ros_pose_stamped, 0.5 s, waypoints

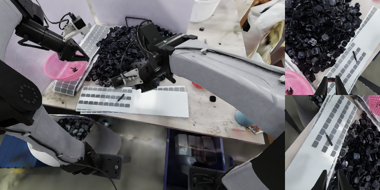R 294 107 137, 3 58 -81, 82 45 35, 20. L 372 306 194, 24 -47 -85, -75 -65 16, 15. Camera 56 5 553, 43 13 -90, 13 -99 -8
right_pose: {position: {x: 0.2944, y: 0.1072, z: 0.1367}, orientation: {x: -0.444, y: -0.843, z: -0.276, w: 0.129}}
right_gripper: {position: 0.0202}
left_pose: {position: {x: 0.3719, y: 0.3064, z: 0.1944}, orientation: {x: 0.883, y: -0.380, z: 0.210, w: 0.178}}
left_gripper: {position: 0.0149}

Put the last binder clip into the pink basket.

right_pose: {position: {x: 0.3078, y: 0.1717, z: 0.0998}, orientation: {x: -0.312, y: -0.945, z: -0.099, w: -0.009}}
right_gripper: {position: 0.0206}
left_pose: {position: {x: 0.3945, y: 0.4600, z: 0.1714}, orientation: {x: 0.980, y: -0.149, z: 0.128, w: 0.030}}
left_gripper: {position: 0.0123}
